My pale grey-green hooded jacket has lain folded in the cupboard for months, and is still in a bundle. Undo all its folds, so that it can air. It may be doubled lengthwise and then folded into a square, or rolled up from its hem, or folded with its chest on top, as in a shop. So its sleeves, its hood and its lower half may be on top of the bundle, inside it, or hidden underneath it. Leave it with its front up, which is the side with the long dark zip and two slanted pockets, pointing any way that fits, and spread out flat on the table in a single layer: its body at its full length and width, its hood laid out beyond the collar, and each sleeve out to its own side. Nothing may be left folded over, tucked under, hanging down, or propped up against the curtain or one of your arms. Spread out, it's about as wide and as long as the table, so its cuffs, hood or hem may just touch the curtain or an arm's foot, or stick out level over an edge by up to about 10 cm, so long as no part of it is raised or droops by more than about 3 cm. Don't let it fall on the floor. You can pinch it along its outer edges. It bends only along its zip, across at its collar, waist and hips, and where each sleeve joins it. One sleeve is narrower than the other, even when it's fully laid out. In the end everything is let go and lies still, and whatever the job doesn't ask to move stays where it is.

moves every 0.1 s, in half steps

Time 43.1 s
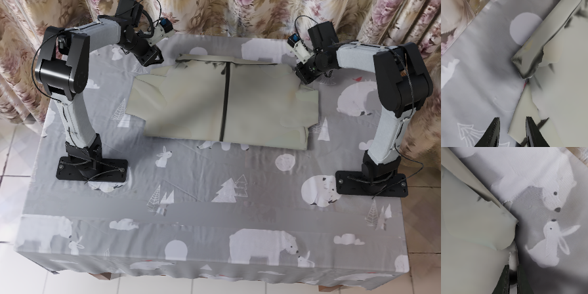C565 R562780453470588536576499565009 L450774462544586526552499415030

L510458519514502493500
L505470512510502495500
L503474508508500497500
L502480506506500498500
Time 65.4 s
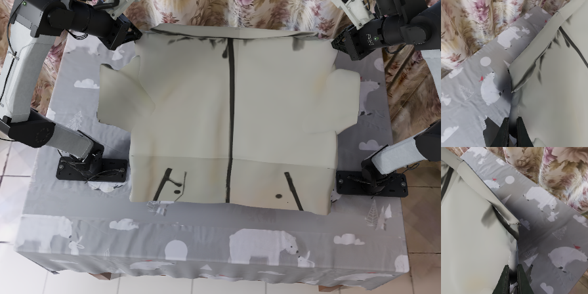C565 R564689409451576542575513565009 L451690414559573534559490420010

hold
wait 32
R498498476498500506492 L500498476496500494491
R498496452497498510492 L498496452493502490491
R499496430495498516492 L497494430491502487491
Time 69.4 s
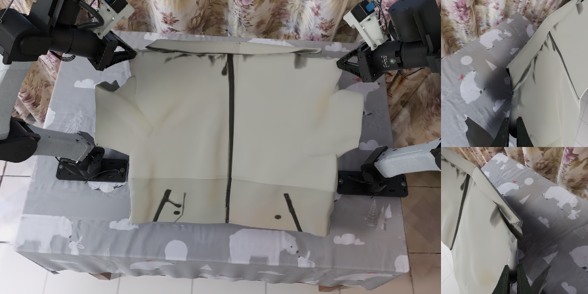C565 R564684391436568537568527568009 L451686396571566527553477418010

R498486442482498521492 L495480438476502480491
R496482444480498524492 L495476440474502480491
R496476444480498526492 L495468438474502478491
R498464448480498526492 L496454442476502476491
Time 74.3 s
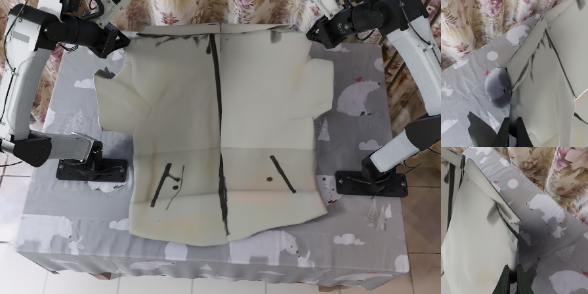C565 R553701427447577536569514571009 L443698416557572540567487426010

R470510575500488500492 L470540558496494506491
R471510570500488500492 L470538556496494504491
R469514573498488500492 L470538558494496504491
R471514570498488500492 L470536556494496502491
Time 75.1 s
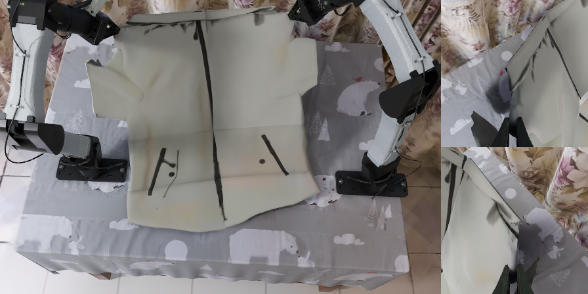C565 R544705445444577532563514576009 L434703429554573543571488431010

R487506537498492500492 L483528533494494500491
R491512535496494500492 L484530531492496501491
R494512529496494500492 L486530527492496501491
R496508524496496502492 L488528525492496501491
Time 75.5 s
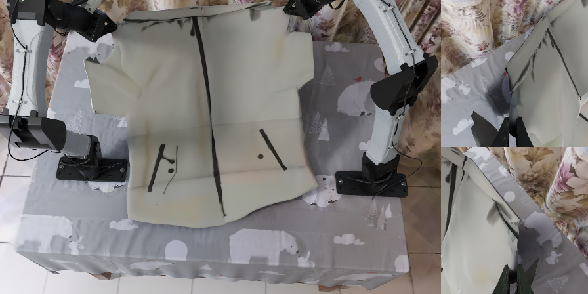C565 R541705450444577530562514577009 L432704432553573543572487432010

R496508522496496502492 L488528525494496500491
R498508522496496500492 L488528525492496501491
R496510522496496500492 L488528525492496501491
R497510518496496500492 L490528521492496501491
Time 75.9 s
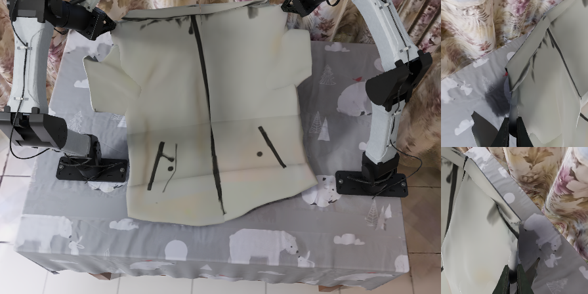C565 R540706452444577530561514578009 L431705433553573543573487433010

R501510514 L491524517492496501491
R503506510 L493524515494496500491
R505506508 L493524515494496500491
R505506508 L493524515492496501491
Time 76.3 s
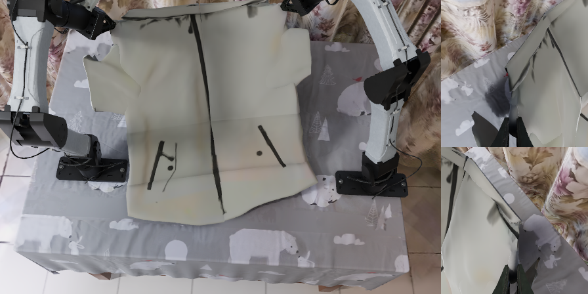C565 R540706453444577530561514578009 L431705434553573544573488433010

R505508508 L493524513492496501491
R503508508 L495520510494496500491
R502506504 L494514506
L496508502
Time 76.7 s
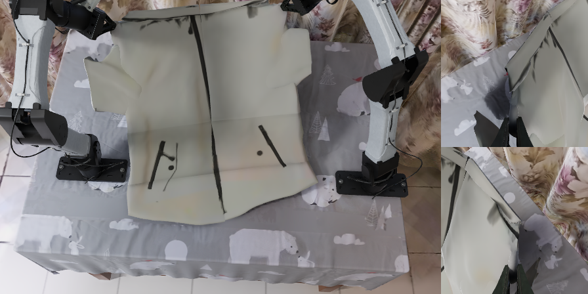C565 R540707454443578528560516578009 L431707435553574543573486433009

L498504502
hold
hold
hold
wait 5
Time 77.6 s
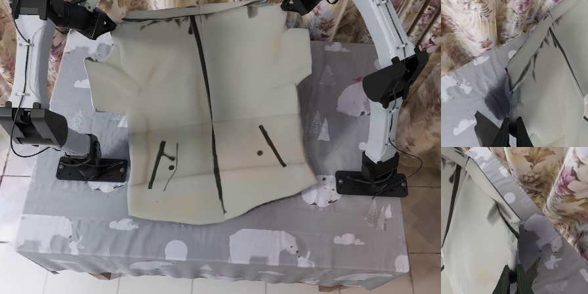C565 R540707454443577528560516578009 L430708435553574542574485434009

R512518497 L511520507500504500491
R521538492500504500492 L521540514500506500491
R541536481498508500492 L542538521498512500491
R551516464498512502492 L556522522496514498491
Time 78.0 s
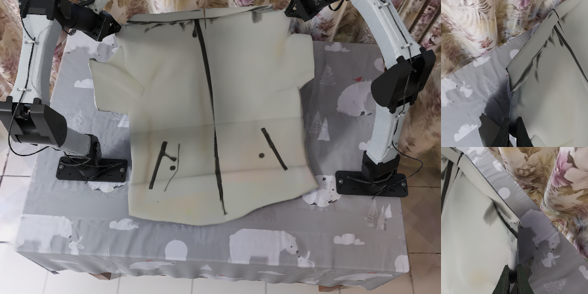C565 R545714455445579529562516577009 L433713439552575541572487432009

R557494462500514504492 L566508527498516496491
R557488464502516504492 L569504533498516496491
R558490466502516504492 L571498533500518498491
R558494468500518504492 L571490535504518500491
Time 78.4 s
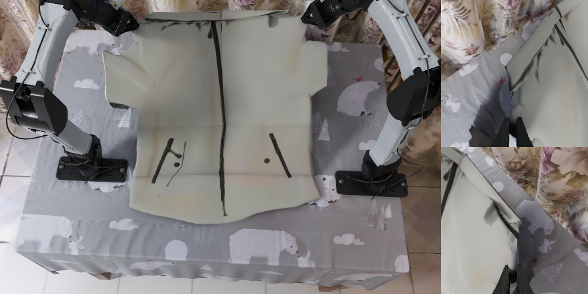C565 R556714450447578533568516571009 L444717445556576534566484426009

R558496468500518502492 L571490533506518500491
R556498468502518502492 L573492531506518498491
R556498468502518502492 L574494528506518496491
R556498468502516502492 L574496526504518496491
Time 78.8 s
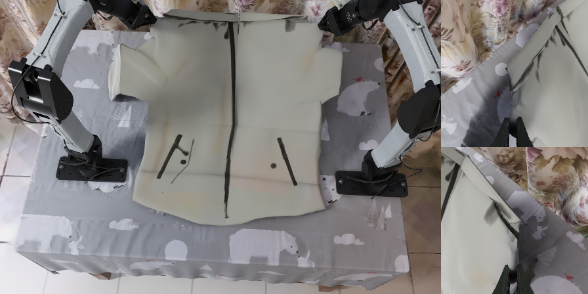C565 R567715445451579538575515565009 L455719451559575530559486421010

R556496466502516502492 L576498522502520494491
R556496466502516502492 L578502520501520492491
R555496464502518500492 L579506516499520492491
R555496462502518500492 L579508514499520492491
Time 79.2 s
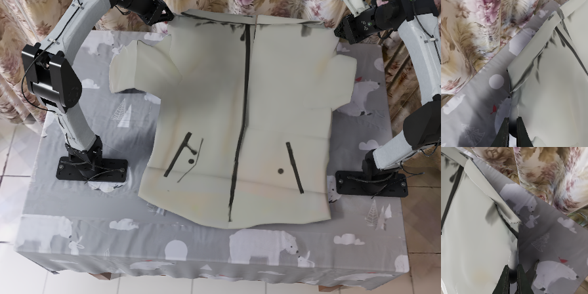C565 R577716439456579542580514558009 L466722456562574525552485416010

R555498462502518498492 L579510512499520490491
R555500462502518496492 L579512510497518490491
R536498475502514498492 L554504504497514492491
R534500477502514498492 L548504502497512492491
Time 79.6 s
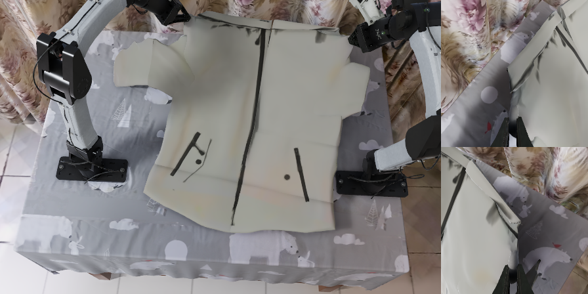C565 R585716434460580544584513553009 L476726459566572520544483412010

R535500479502514496492 L548502500497512492491
R536500477502514496492 L550506502497512492491
R527498484502512498492 L538502501498508494491
R523500486502510498492 L532500498498508494491
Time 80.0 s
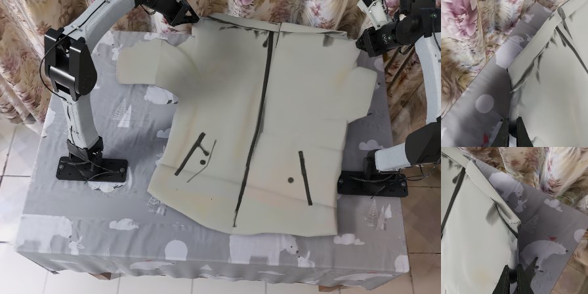C565 R589716431463581545586512550009 L482729460569571516540482410010

R521502488502512496492 L530498496498508494491
R521500486502512496492 L532500498498508494491
R521500486500512496492 L530502498498506494491
R521500488500512498492 L528500498498506496491
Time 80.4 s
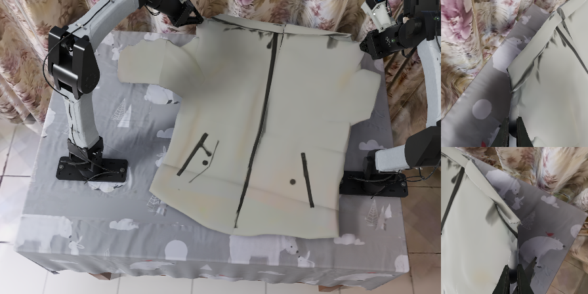C565 R592717429465582546587510547009 L485731461571569515537481409010

R521502490500510498492 L526500496498506496491
R519502490502510496492 L526502496498506496491
R517500491502510498492 L522500496498506496491
R512500493502510498492 L518498497
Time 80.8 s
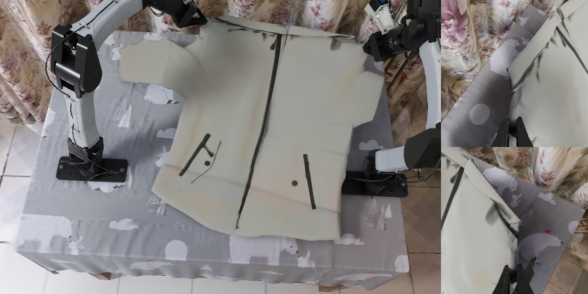C565 R594717428467582546588510546009 L488732461572568513536480409010

R510500495502508498492 L514496495
R508500497502508498492 L512494495
R508500497502508498492 L512494495
R508500499500508498492 L510494495
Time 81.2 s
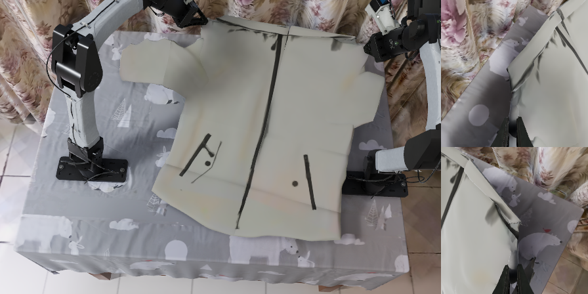C565 R594717427467582547589509546009 L488732461572568513535480409010

R508500499500508500492 L508494495
R506500500500506500492 L506492496
R504500500500506500492 L504494496
hold
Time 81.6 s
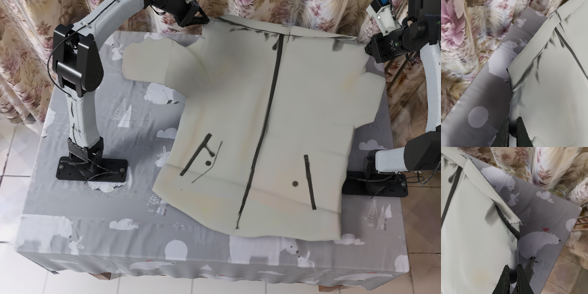C565 R595717427469582547589508544009 L489731461573568512534480408010

hold
hold
hold
hold
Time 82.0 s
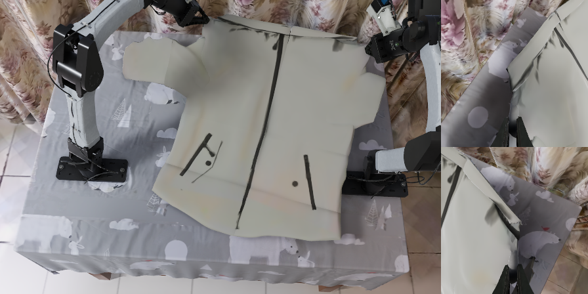C565 R595717427469582547589509544009 L489731461573568512534480408010

hold
hold
hold
hold
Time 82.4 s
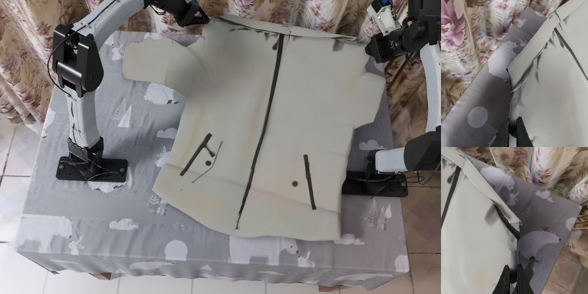C565 R595717427469583547590509543009 L489731461573568512534480408010

hold
hold
hold
R497522514500500498492 L498526506498498498491
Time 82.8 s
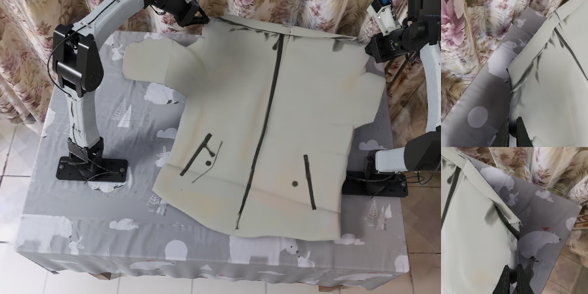C565 R595717427469582548590508543009 L489731461573568512534480408010

R494546527500498494492 L495550512
R475546538498494496492 L481566511496496496491
R459538543494488498492 L464570507494492496491
R446524550494486502492 L442550500494488498491
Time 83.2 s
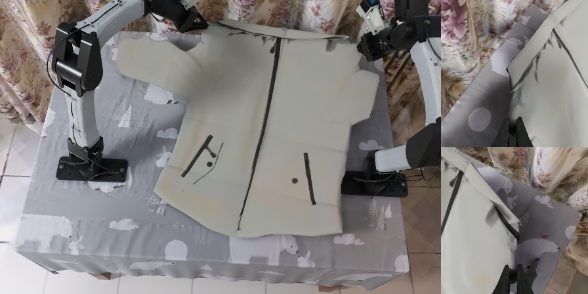C565 R591724434471583547588504547009 L487741463573567513536479409010

R440516553494484504492 L427522492496484498491
R436500553498482504492 L419494486500482498491
R434486557502482506492 L417478486506482498491
R432484557504480506492 L415476488508480497491
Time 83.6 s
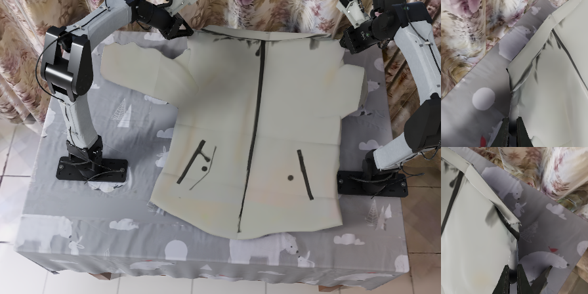C565 R582728442467585541584507554009 L475744462571568517544475414010

R430490557505480508492 L415480490508480499491
R430494556505480508492 L417484488508482499491
R428498554505480510492 L417486488508482501491
R426500550503480512492 L415488486508482503491
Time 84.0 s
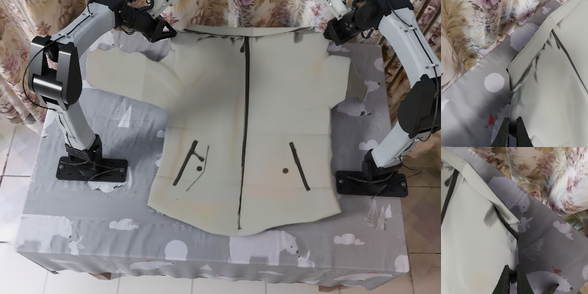C565 R572730451463584539579506561009 L463744460569568523552475418010

R423504548501480512492 L415488484508480505491
R423508544501480514492 L414490480508480505491
R423512544501480514492 L412492481509480507491
R444504528499486512492 L437492487509486507491
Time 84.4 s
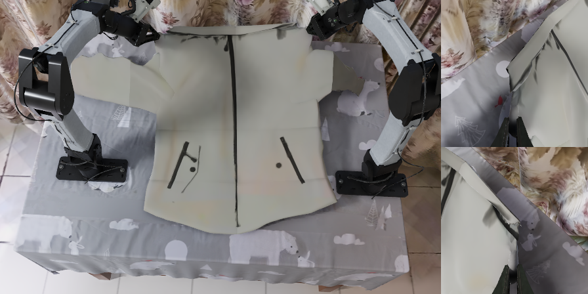C565 R561734458457582537573508568009 L452743457566570529559477423010

R448506524499486512492 L443494488509486507491
R452506522499488512492 L443498488509486507491
R448510524499486512492 L437498487509486509491
R459506515497490510492 L451496490509488507491
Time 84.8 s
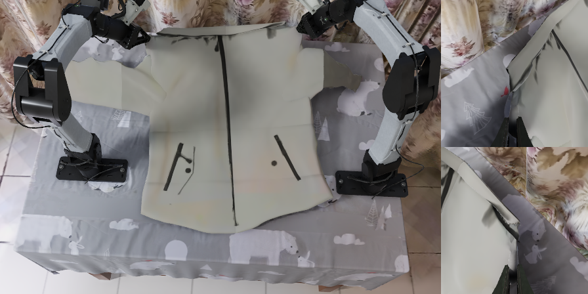C565 R556737462453581535569510572009 L445743455563571532563478426010

R465504513497492510492 L457498493509490507491
R469502510497492510492 L459498493507490508491
R467506513497492510492 L457498491507488510491
R469506510497492508492 L461498491507490510491
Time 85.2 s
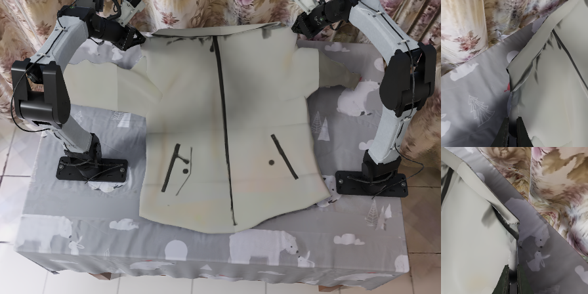C565 R553739463450580534567511573009 L442743454561572534565479427010

R471504508497492508492 L463498491507490510491
R473504508497492508492 L461500493507490508491
R473504510497492508492 L461500493509490507491
R475504508497494508492 L463500493507490508491
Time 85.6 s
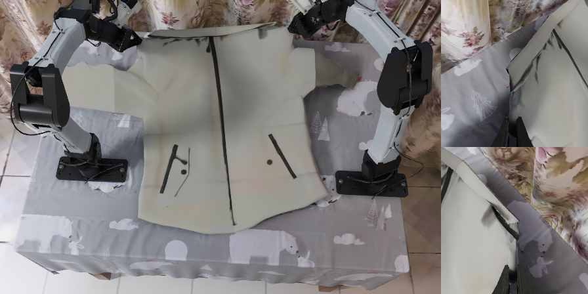C565 R550740465448579533566512574009 L439743453560572535567480428010

R478500506496494506492 L469498494507492508491
R484498503496496506492 L474498496507492508491
R486498503496496506492 L478498498507494508491
R486498503496496506492 L478498498509494507491
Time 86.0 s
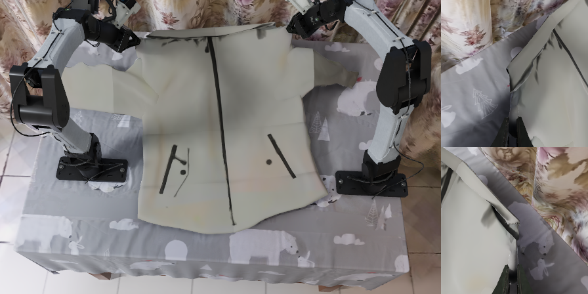C565 R549741465448579532565513575009 L439743453559573535567480429010

R488498503496496504492 L478498498509494507491
R490496503498496504492 L478498498506494506491
R494494500 L484498499506496504491
R498496498 L488500501504496504491
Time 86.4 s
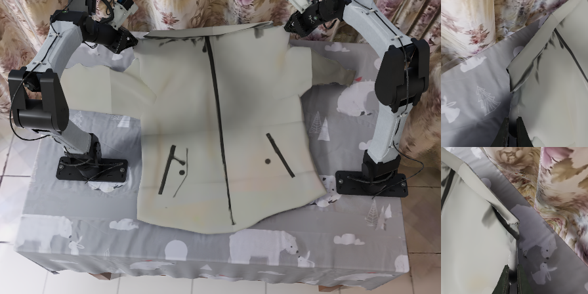C565 R548740465445578531564515576009 L437743452557573538569483429010

L492502503
L494502504
R502504500 L494502504
R502504500 L496502504
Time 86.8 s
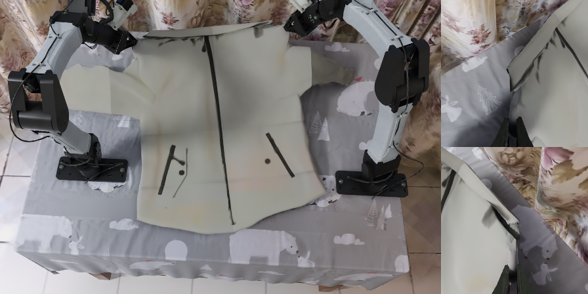C565 R548740466445578531564515576009 L436743452557573539569484429010

R502504498 L496502502
R502504498 L496502502
R502504498 L496500502
R502504498
R502504498
R502504498
R506512506512500501492 L503506512514500503491
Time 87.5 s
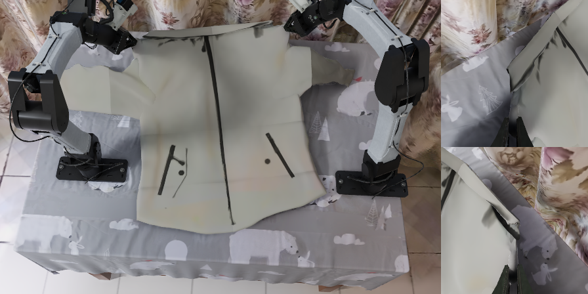C565 R547740466445577532564515576009 L436743453556573540569486429010

R511520511524502502492 L508514521528502504491
R520526504532504504492 L518516525534504503491
R530514494534504503492 L530512522532506502491
R541500481532508504492 L544504523526510498491
